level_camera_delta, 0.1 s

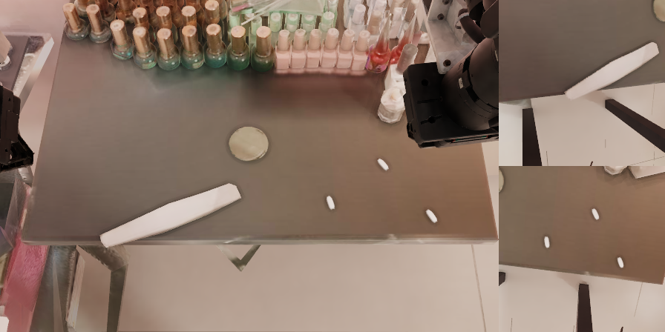R 183 474 300, -4 95 30, 99 -1 15, 33. L -210 501 277, 32 92 24, 95 -32 -3, 2. Camera 703, 2 88 47, 100 -2 0

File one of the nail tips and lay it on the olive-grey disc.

R477534510494500499501 L522536503493508485499
